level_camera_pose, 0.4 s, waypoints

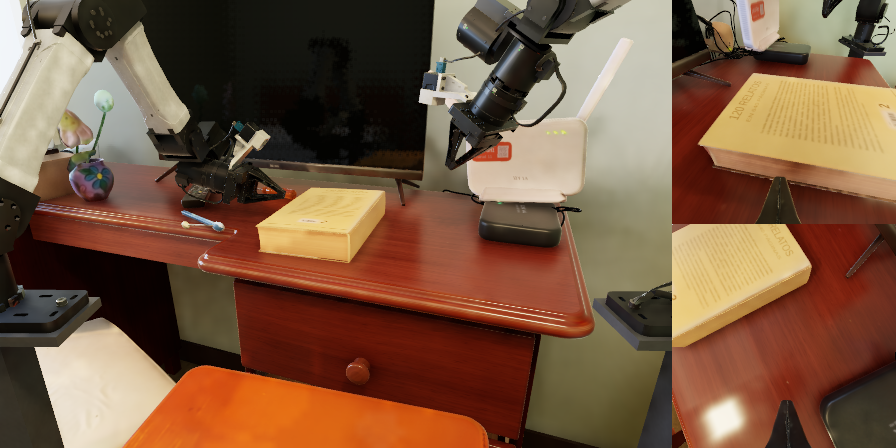R 180 136 660, -37 84 40, 73 1 68, 0. L -112 220 791, 96 26 -14, -14 -2 -99, 0. Camera 273, 0 34 94, 100 1 0
R545534415463584540573501568000 L472555448596526486486498401000

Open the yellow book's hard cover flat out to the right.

L476561449596525490490498401000
